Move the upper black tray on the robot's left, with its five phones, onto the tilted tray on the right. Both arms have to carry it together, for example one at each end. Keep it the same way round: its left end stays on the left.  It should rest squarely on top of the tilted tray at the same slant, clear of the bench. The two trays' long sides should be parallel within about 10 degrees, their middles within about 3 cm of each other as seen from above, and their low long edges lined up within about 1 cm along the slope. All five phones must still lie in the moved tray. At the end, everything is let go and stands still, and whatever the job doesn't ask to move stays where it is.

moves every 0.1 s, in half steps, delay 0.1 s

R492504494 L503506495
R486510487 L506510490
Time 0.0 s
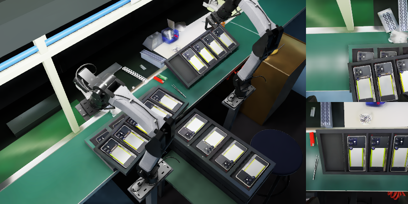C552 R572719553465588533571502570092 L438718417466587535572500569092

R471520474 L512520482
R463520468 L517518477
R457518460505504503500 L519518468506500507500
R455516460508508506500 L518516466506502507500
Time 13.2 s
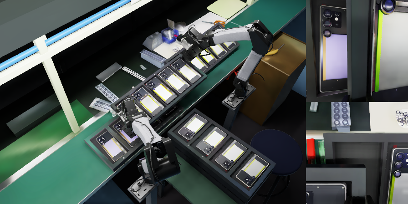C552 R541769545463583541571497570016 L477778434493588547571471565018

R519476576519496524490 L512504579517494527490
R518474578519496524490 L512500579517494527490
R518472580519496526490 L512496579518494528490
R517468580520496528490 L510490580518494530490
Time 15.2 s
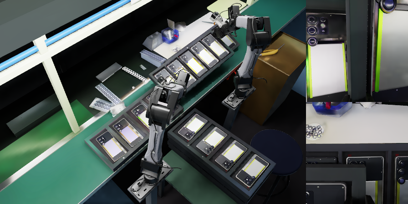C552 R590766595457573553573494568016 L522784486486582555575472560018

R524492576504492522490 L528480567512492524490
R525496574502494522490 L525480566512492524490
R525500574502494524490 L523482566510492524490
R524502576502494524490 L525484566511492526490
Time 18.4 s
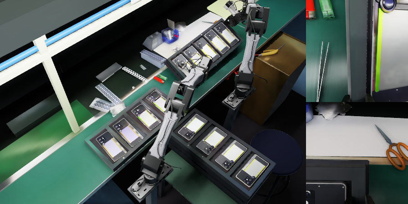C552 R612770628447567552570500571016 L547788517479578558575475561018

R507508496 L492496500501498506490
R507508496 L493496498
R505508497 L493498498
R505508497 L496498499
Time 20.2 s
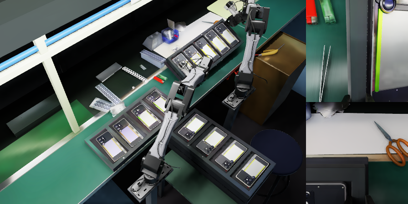C552 R613771627449568552572501570016 L546787518476577559576477561018

R497510528 L498518525
R494508524 L497520521
R491506523504496501490 L497518519
R491502523506496500490 L497518519
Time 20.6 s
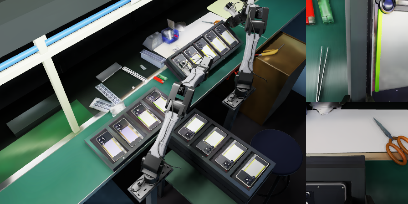C552 R613775629449570551572502569016 L546788519475577558576478561018

R489504523506496500490 L497520519
R489504523508496500490 L496524517
R489498523509496502490 L496522517
R488496524509496502490 L495524520
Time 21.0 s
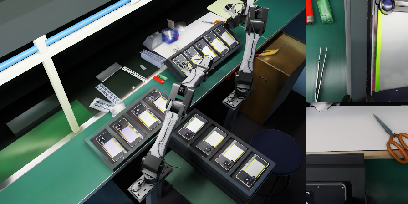C552 R614777629449570550572503569016 L547789520475577558576478562018

R488496524511496501490 L495524520
R488498524511496501490 L495526520
R486500524509496502490 L494526518
R486500524509496502490 L494524518
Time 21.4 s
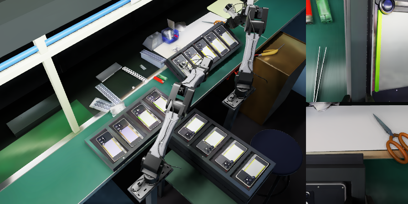C552 R614778630449570550572503569016 L547790520475577559576478561018

R485498522509496502490 L494522518
R485498522509496502490 L494522518
R485498522509496502490 L494522516
R485498522509496502490 L494522516
R487498520509496502490 L493518514
R486500518507498502490 L494514510
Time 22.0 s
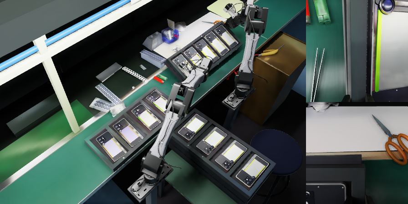C552 R614778630450570550572502569016 L546792521475576559576477561018

R487500516507496502490 L497510505
R487500514507496502490 L499508504
R487500514507496502490 L499508502
R487500514507496502490 L499508502
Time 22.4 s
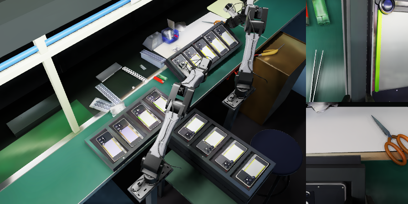C552 R614778631450570551572502569016 L546792522475576560576477561018

R487500514507496502490 L499508502
R487500514507496502490 L499508502
R487500514507496502490 L499508502
R487500514507496502490 L499506502
R487500514507496502490 L500506502
R487500514507496502490 L500506502
R487500514507496502490 L499506502
R487500514507496502490 L500506502
R489498513507496502530 L500506502498498499529
R488498511507496502530 L500504500498498499529
R490496509506496500523 L501500498498498499523
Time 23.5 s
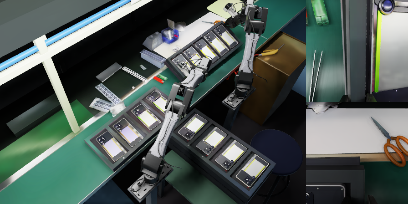C552 R613776633449568553572500570032 L546791524477576561575475561033

R496512483492500502500 L507514471489500505500
R506518466484502502500 L522512455485504506500
R510512460480502501500 L526502450485504506500
R517496452480502501500 L527484444485504506500
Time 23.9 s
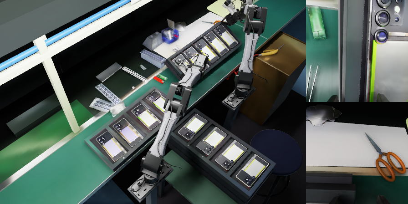C552 R612772637448563557571494571044 L543789527477574563573471561045

R521478447480502501500 L527466435485504506500
R523458438478502502500 L522440426485504506500
R526436431480502501500 L521414414485504506500
R528424433482502501500 L521402412485504506500
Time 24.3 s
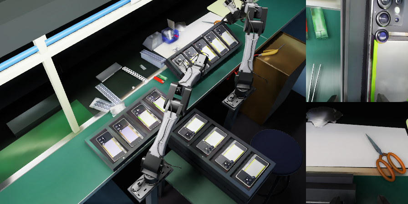C552 R612769636448564556571496571044 L543786526476574563573471562045

R526424431484500500500 L519406413485504506500
R518444435481498499500 L513434416484504508500
R512468435479498499500 L510460417482502509500
R508490436477498500500 L509482423480502509500
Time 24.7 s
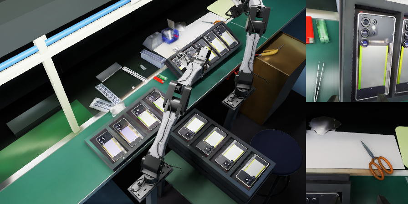C552 R615756636448562558571494570044 L544772523478573565573468560045

R509502438477500500500 L511492429480502509500
R510502442479500499500 L514494434482502509500
R511498446481500499500 L515492436484504508500
R511496448483500498500 L515492438484504508500
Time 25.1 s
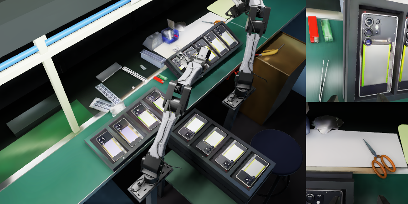C552 R615756634447564556571496570044 L543772521477574563573470561045

R512496449485500498500 L516490440484504508500
R509498454485500500500 L514486449487502507500
R502508460484500500500 L504492460489500507500
R496524468482500503500 L489504472489498507500
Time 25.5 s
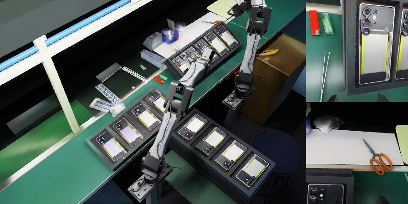C552 R617752631448564557571495570044 L547769516479575562575472560045

R494534475482500503500 L481514482490498509500
R496532483486500502500 L483518490491498506500
R498522490492500500500 L489512497495498505500
R500514498 L494508501
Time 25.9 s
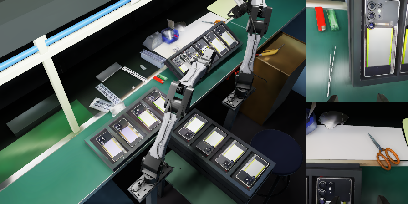C552 R616754628447567552570500571044 L547770513477578559576476561045

R500510502 L495506505
R500508502 L498504507
R501506504 L498504507
R501506504 L500504506
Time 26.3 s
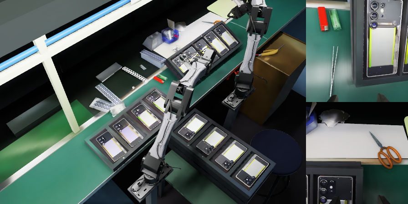C552 R616755627448568552571501571044 L546770512476578558576477561045

R501502504 L500504506
R501502504 L501504506
R501502504 L501504506
R501502504 L501506504
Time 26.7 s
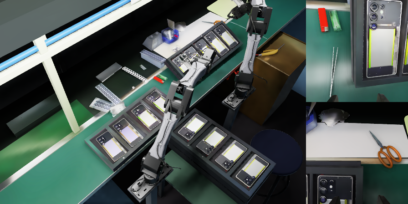C552 R616755627448568552571501571044 L546769513476577559575477561045

R501502504 L500510502
R501502504 L499512502
R501502504 L499510502
R501502504 L500506502
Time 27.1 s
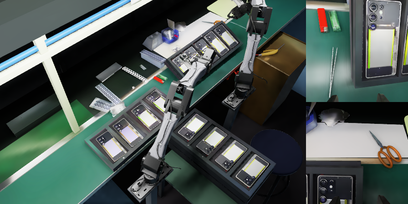C552 R616755627448568552571501571044 L546770513476577559576477561045

hold
hold
hold
hold
hold
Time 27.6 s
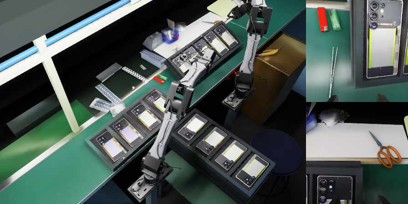C552 R616755627448568552571500571044 L546770513476577558576477561045

R500516502
R500528502
R500548502498502500500
R500564502
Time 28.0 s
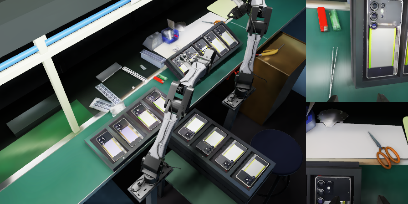C552 R617757628448567553571499571044 L546770513476577558576477561045

R499572504496504499500
R498572509
R495568514
R494564518500504498500
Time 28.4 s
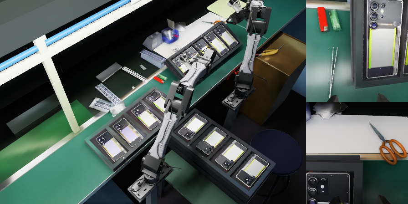C552 R617767628449569552571500570044 L546770513476577558576477562045

R488556519
R482550517
R481536513
R484528510497504503500
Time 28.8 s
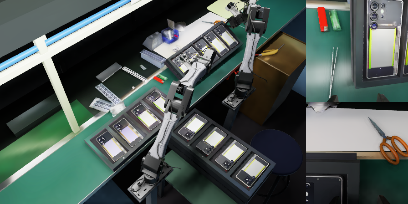C552 R616775631450569552571498570044 L546770513476577558576477562045

R487524507497504503500
R489522507495504503500
R489522505495504503500
R488520503495504503500
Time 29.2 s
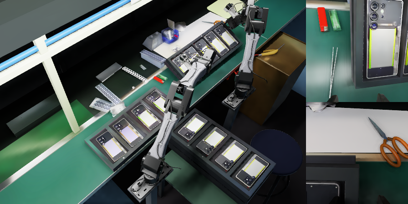C552 R615777632450569553571498570044 L546770513476577558576477562045

R488520503495504503500
R486522503497504503500
R486522503
R486522503
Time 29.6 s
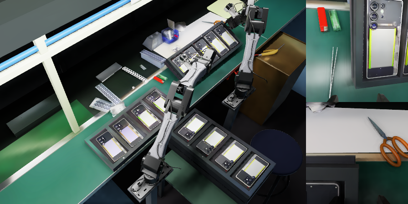C552 R615778632450569553572499569044 L546770513476577558575477562045

R486522503496502501460
R486522503496502501460
R491520506498502500476
R499518513501504498485
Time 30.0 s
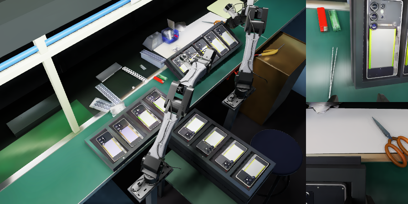C552 R613778631448569551571502570016 L546770513476577559575477561045

R499518513501504496485
R499518513501504496485
R504510507504504499490
R507500502506502500490
R506494500506502499490
R504486501508502498490
R500480502507502496490
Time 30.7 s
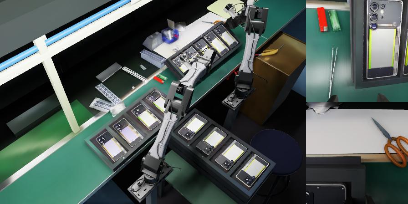C552 R614778631448568552572502570016 L546770513476577559575477561045

R497474503507500494490
R493472506507498494490
R489470507509498494490
R491470506509498494490
R491470506509498494490
R491470506507498494490
R491470506509498494490
R491470506509498494490
R491470506507498494490
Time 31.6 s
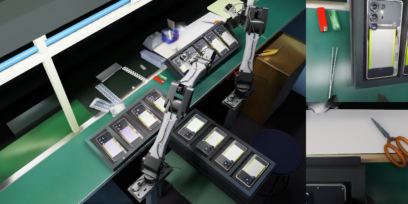C552 R614778631449568552572501569016 L546770513476577559575477561045

R491470506507498496490
R491470506508498498490
R493470506508496500490
R493472506508496500490
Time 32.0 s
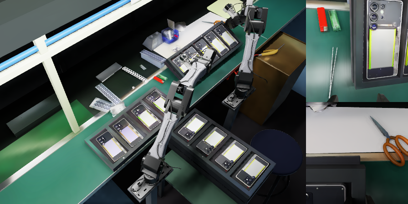C552 R613778631451570552573499569016 L546770513476577559575477561045

R493472506509496502490
R493472506509496502490
R493474506507496502490
R495474505507496502490
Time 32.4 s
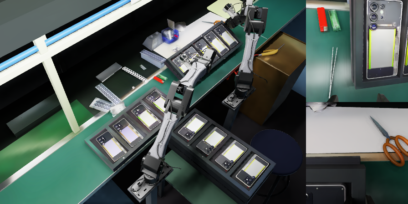C552 R613778631451570552572499569016 L546770513476577559575477561045

R497478505507498502490
R503480503505498503490
R505484503
R505488503
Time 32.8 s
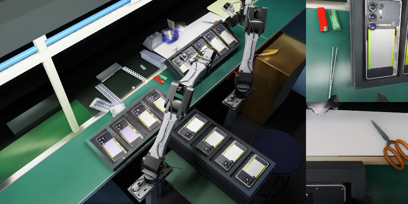C552 R612776632451569553572498570016 L546770513476577559575477561045

R507490502
R505488503
R504490501
R500490502
R500492502
R500492502
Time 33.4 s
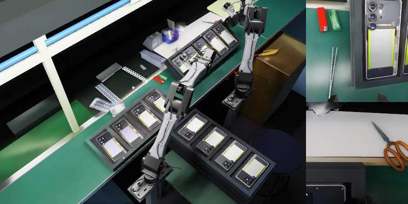C552 R611776632450569553571497570016 L546770513476577559575477561045

R502496500
R502498500
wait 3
R502504501
R501508504
R501512504499500502490
R500516506
R500520506497500503490
R498524509
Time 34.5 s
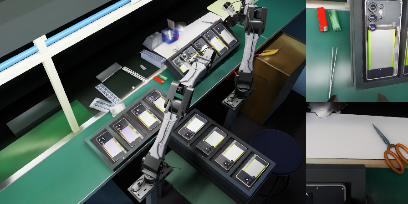C552 R611775632449568553570497571016 L546770513476577559575477561045

R498526509
R500532508495502503490
R500534506493502504490
R501534506493502504490
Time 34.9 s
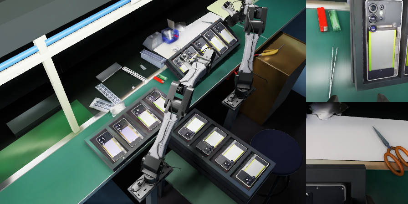C552 R610774632448567553569497572016 L546770513476577559575477561045

R501534506492502502490
R501538506492504502490
R503540505490504502490
R503540505490504502490
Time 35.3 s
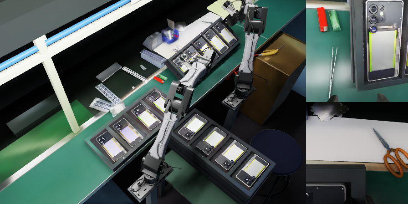C552 R610773632447566553569497572016 L546770513476577559575477561045

R503538503492504502490
R502528501494504501490
R504524501494504500490
R502522501496504499490
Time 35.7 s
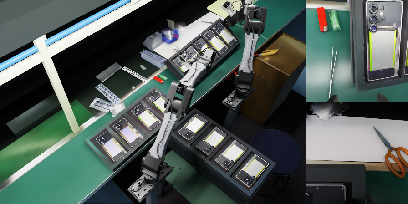C552 R610775633447567552569498572016 L546770513476577559575477561045

R502520500
R501516498
R501512498
R503512497
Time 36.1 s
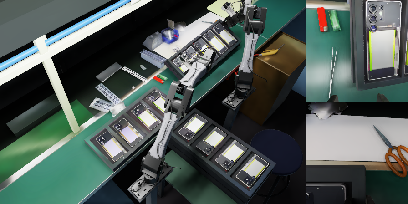C552 R610776633447567552570499572016 L546770513476577559575477561045

R501512498
R501512498
R503510497
R503510497
R501510498
R503510497
R503510497
R503510497
R503510495
R503508495498502499530
R503508495497502497530
R504504493495500497523
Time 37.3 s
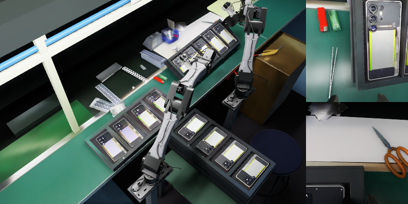C552 R611775635447565554570497571033 L546770513476577559575477561045

R500510477487500499500
R503502472485500500500
R504494468485500500500
R509476463485500500500
R514458457485500500500
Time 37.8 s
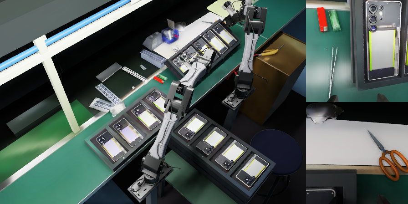C552 R611775636448564556570496571044 L546770513476577559575477561045

R519432454487498499500
R523402453491498498500
R518388458495496497500
R512392458496496499500
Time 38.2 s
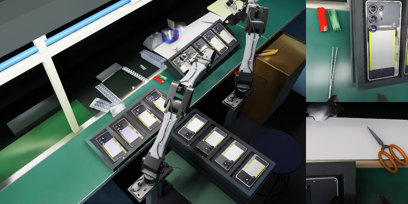C552 R615770633449566555572498570044 L546770513476577559575477561045

R504416458492494500500
R499438455490494501500
R495456458488494501500
R494466460490494501500
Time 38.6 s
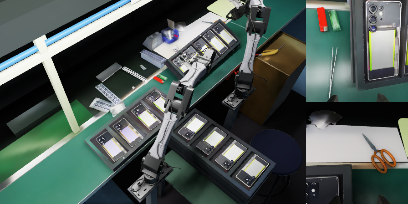C552 R617760633449566556572497569044 L546770513476577559575477561045

R495466464492494500500
R496466468494494501500
R496464470496494501500
R496464470496494501500
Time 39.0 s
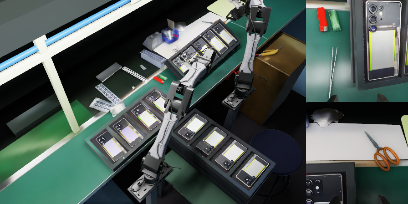C552 R616760632449567554572499569044 L546770513476577559575477561045

R495468472496494501500
R492478475494494501500
R493496479492496502500
R494512483490498502500
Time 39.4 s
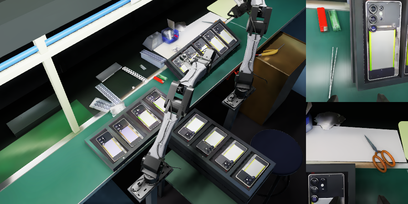C552 R617754630448566555570496571044 L546770513476577559575477561045

R497518488490500502500
R499514494494500501500
R500512498
R500510500
